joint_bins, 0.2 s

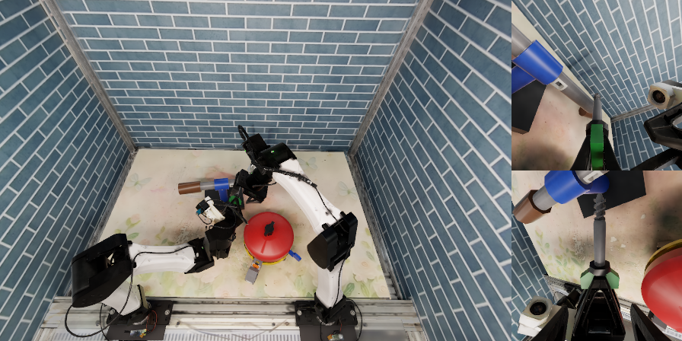R joints 34 110 118 -80 -25 47, 305 -19 242, -1 50 -87, -18 -85 -49, 58. L joints -62 93 42 43 -51 -68, 308 3 201, 98 -19 -10, -1 -49 87, 9. Camera -108 -59 899, 63 -1 -78, 0 -100 2

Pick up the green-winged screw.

128 128 129 127 127 126 160 129 126 127 127 128 128 0
